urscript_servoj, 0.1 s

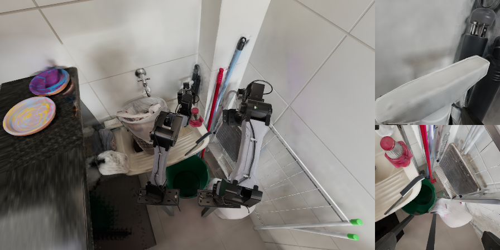R joints -13 76 99 -85 -5 -11, 270 -195 320, 47 0 -89, -1 -100 0, 92. L joints -17 126 73 47 -19 -4, 593 31 155, 99 4 -10, 4 -100 2, 57. Camera -150 3 939, 53 1 -85, 3 -100 0
servoj([-0.2280, 1.3280, 1.7268, -1.4869, -0.0906, -0.1979]) # right
rq_move(0) # right
servoj([-0.2887, 2.1973, 1.2723, 0.8198, -0.3396, -0.0720]) # left
rq_move(98) # left

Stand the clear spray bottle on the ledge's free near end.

servoj([-0.2846, 2.2044, 1.2737, 0.7931, -0.3367, -0.0581]) # left
rq_move(101) # left
